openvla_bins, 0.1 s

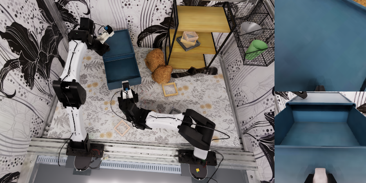R -63 -22 841, -22 -77 60, 98 -19 10, 15. L -169 -241 891, 44 -2 90, 70 63 -33, 0. Camera 922, 0 -46 -89

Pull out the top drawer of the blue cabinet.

128 128 128 128 128 128 0 128 128 128 128 128 128 0
